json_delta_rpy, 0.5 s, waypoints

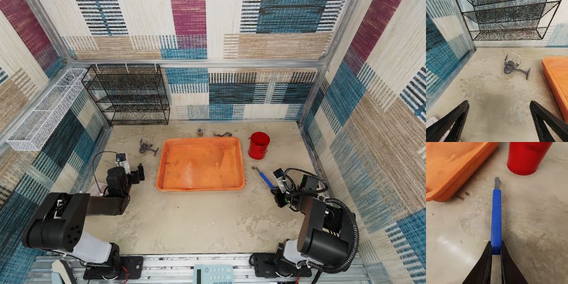R 288 -332 27, 61 35 -71, 48 -88 -2, 16. L 385 325 88, 91 18 -38, 15 -98 -11, 99. Camera -109 -63 869, 63 0 -78, -1 -100 -1

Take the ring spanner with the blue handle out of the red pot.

{"right": {"position": {"x": -7.7, "y": -6.2, "z": -9.6}, "rotation": {"roll": -2.7, "pitch": 4.0, "yaw": -1.3}, "grip": 0.09}, "left": {"position": {"x": 0.0, "y": 0.0, "z": 0.1}}}
